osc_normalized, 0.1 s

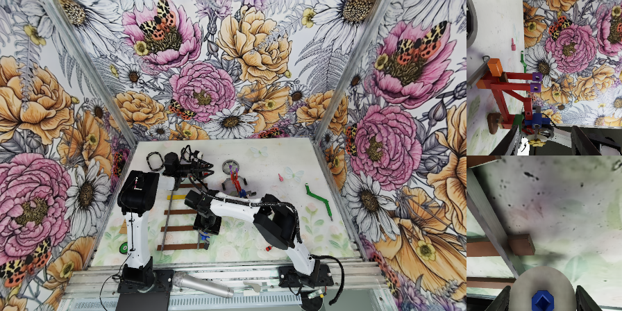R 172 87 42, -16 20 -97, -20 -97 -17, 59. L 431 68 139, 3 -100 -1, 2 -1 100, 48. Camera -98 -26 885, 63 -1 -77, -3 -100 0

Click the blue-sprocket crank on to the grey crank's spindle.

[0.081, -0.006, 0.086, 0.101, 0.058, -0.101, 0.62, -0.047, 0.045, 0.038, 0.011, 0.024, 0.047, -0.01]
